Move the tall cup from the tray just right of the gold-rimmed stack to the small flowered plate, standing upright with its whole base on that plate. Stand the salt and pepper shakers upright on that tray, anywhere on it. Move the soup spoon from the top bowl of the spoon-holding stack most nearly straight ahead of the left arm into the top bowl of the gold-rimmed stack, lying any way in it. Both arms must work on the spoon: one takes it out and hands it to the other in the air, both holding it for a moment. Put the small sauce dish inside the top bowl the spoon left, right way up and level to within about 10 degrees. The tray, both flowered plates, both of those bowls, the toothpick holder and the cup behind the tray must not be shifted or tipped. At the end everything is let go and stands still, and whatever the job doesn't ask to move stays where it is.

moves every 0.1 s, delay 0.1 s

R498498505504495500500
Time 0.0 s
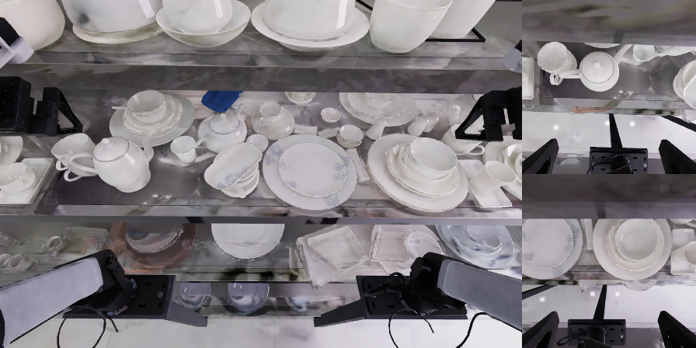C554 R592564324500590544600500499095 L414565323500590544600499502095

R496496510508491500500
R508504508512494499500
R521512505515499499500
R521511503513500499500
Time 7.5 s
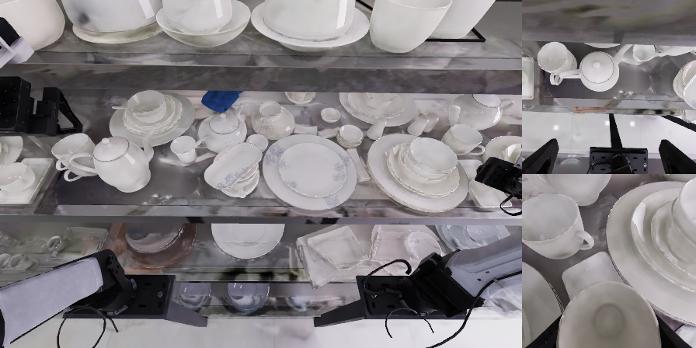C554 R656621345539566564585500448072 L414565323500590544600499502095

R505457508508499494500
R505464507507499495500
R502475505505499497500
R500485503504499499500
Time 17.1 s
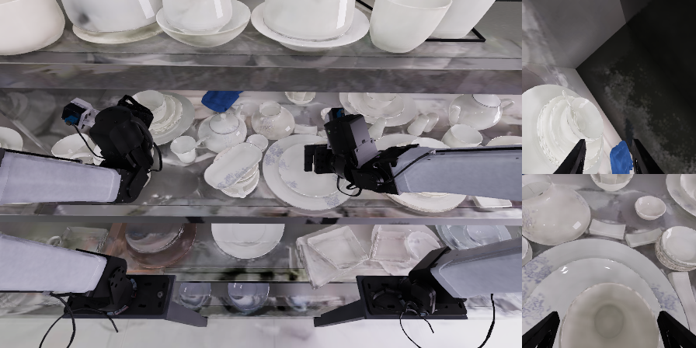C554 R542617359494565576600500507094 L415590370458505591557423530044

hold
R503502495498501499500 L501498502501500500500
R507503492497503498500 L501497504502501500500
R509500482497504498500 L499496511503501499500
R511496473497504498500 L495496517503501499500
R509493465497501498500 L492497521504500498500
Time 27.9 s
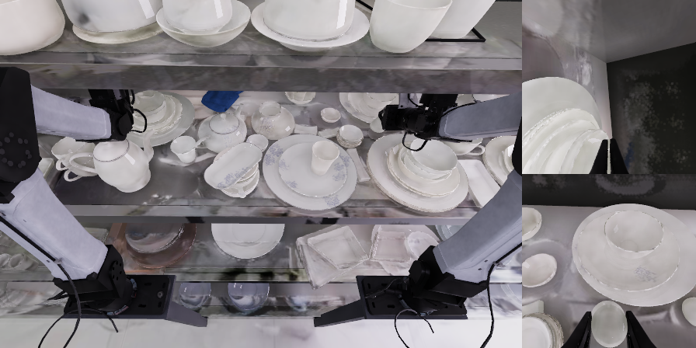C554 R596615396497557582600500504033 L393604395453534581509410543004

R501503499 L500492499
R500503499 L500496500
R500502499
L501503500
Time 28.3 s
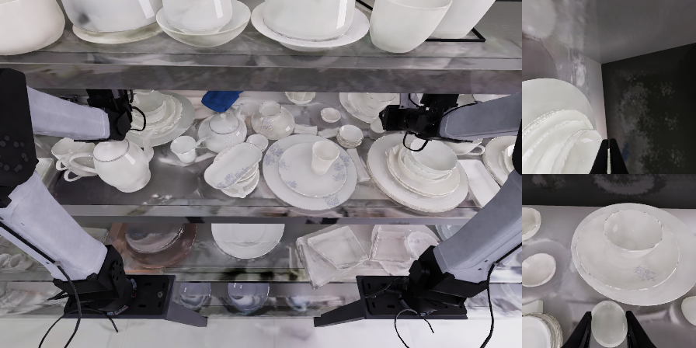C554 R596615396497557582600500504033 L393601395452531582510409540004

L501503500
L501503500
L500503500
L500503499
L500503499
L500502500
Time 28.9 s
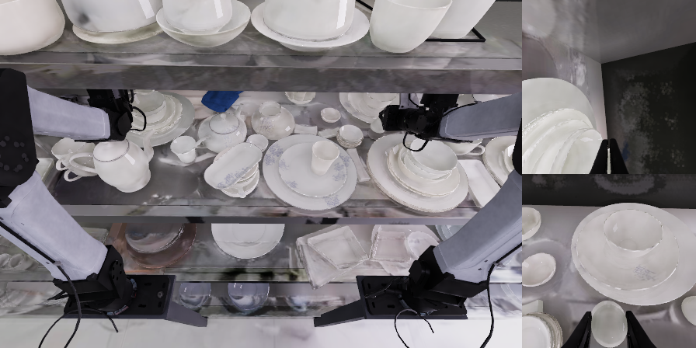C554 R596615396497557582600500504033 L394601395452531582510409540004

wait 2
R503495503503502499500 L499494502503499502500
R505488506506504498500 L499486503506499505500
R507474511514505496500 L507478504511502509500
R508461515521507494500 L515473505515505513500
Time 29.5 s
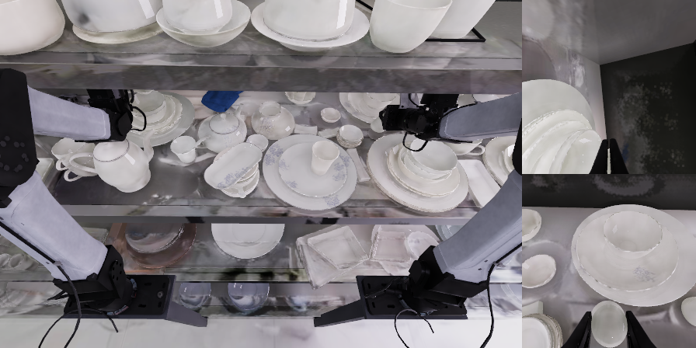C554 R596614396497555583600500503033 L394600395451528583512408538004

R510456515526507494500 L524476501515509513500
R513453515529508493500 L528479498514510513500
R517456507529507495500 L525483495512510512500
R522459500527507496500 L521483493510510510500
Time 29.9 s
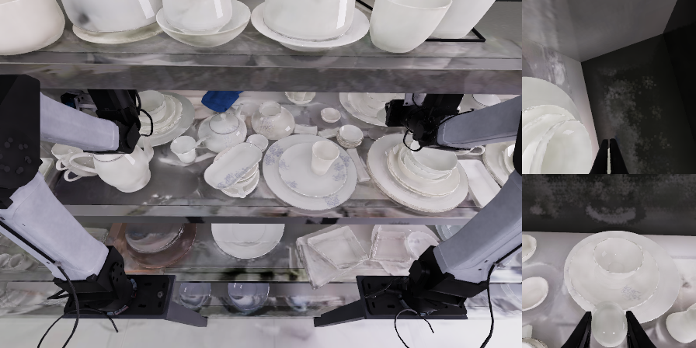C554 R599607399504538592600495497033 L400596394455514588525407527004

R528469488521507498500 L516482493509509508500
R534474479516507500500 L514481493508508506500
R532478476512506501500 L514480493508508505500
R528478473509504502500 L514479493508508504500
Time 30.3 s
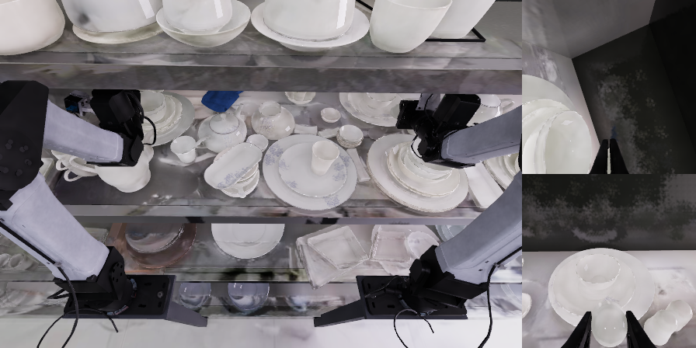C554 R608603393513524596599495488033 L404595391460507592533408522004

R524481472506503502500 L514481492508507504500
R522488472503502503500 L513484492507507503500
R522495471500503503500 L514485492506507503500
R522502470497502504500 L514484491506507503500
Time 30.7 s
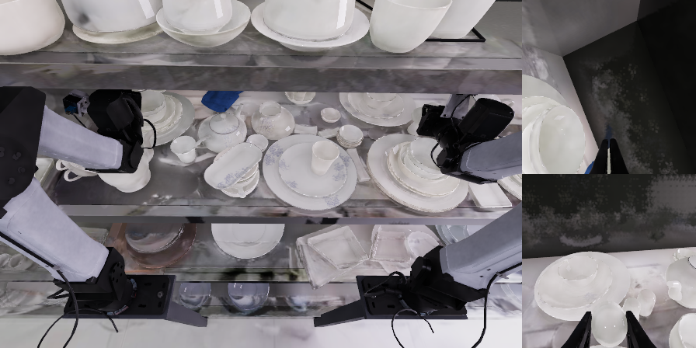C554 R618598383519519596598498481033 L407592388465503593537409517004

R519507471495502505500 L514485492506506503500
R521510471493503505500 L515486491505507502500
R522512472491503506500 L516487490505507502500
R520513474490503505500 L515488491504507502500
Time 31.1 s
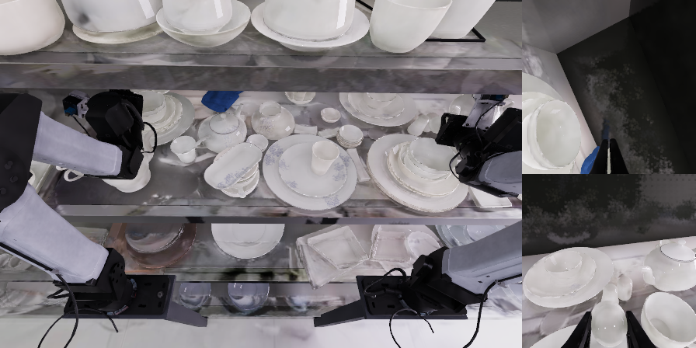C554 R628599372524524594597502475033 L411590385469500595540409513004

R522514474488503505500 L516489490504507502500
R523515474487503505500 L518490489504507502500
R520513479488502504500 L516491490504507501500
R524508481488503503500 L517491489504507501500
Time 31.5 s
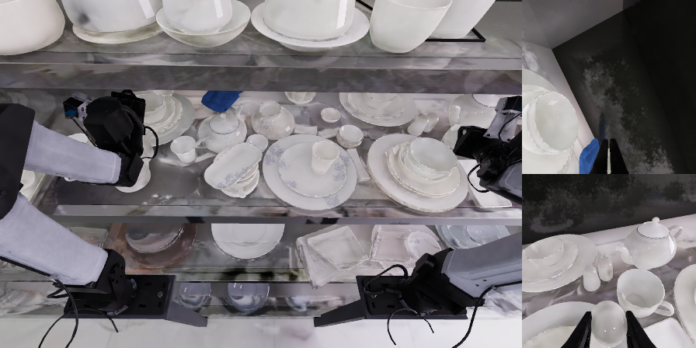C554 R636602364528534590595504468033 L414589382473499596542410511004

R527504482487504502500 L518491488503507501500
R522501486490503501500 L516492490503507501500
R525503485489504501500 L519493489502508501500
R527506484486505502500 L521496487501508501500
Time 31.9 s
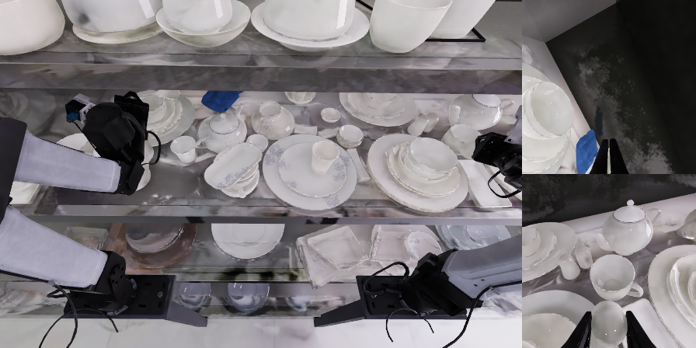C554 R645604358533544584592503462033 L418588378477497597543410507004

R532508486485507502500 L527498483500510501500
R534513489485508502500 L529499481499510500500
R524526494486506504500 L527501482498510500500
R517533496486505505500 L525504483497510500500
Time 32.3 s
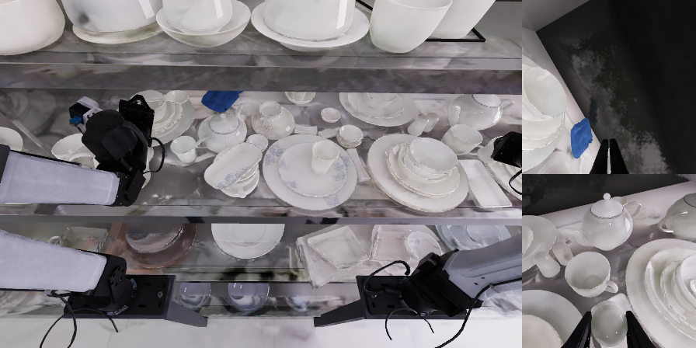C554 R654604355538552577590500455033 L426587373486496599544410503004

R511532499489503504500 L523506484496509500500
R509527502491502502500 L522507485495509501500
R507522504494501500500 L522507487496509500500
R506520505496501499500 L520507488496508500500
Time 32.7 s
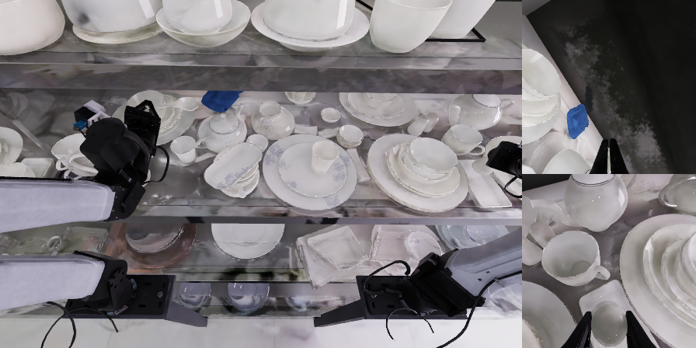C554 R657613354537561570588501452033 L433586367494497600544410500004

R506512505 L514508493496506500500
R505511505 L512507493496505500500
R503512504 L511505494497505500500
R501514504498499499500 L511505494497505500500
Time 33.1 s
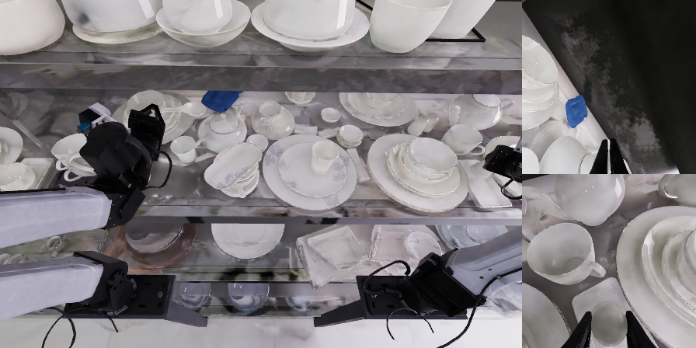C554 R659617354539562568587499451033 L437586364499499600544410500004

R499517502 L509505495498504500500
R498516501497499501500 L508505495498504500500
R498516501497499501500 L509505495498504499500
R498514501497499501500 L507503496498503499500
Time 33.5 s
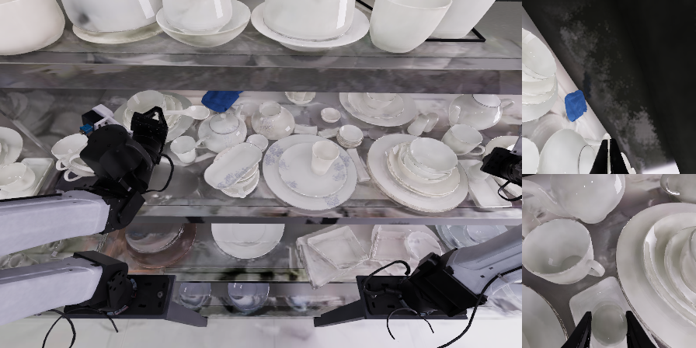C554 R659619354538563568587500451033 L439587363502500600545411499004

R498512501 L507502496499503499500
R498510501 L507501496499503499500
R498510501 L506502497499503499500
R498510501 L504502499
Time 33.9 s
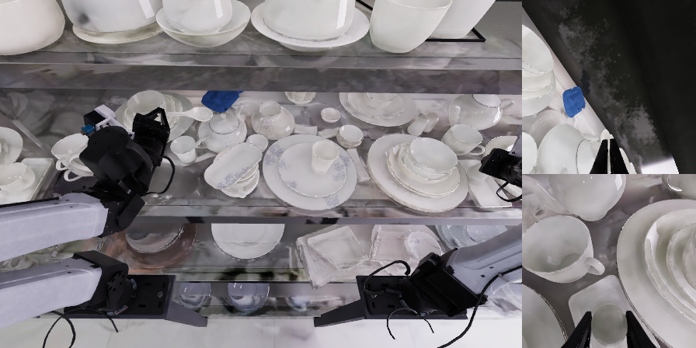C554 R659620354538563568587500451033 L441586361504500600545411498004

R498508501 L502503500
R498505501 L502504500
R499501501 L502503500
L502503500
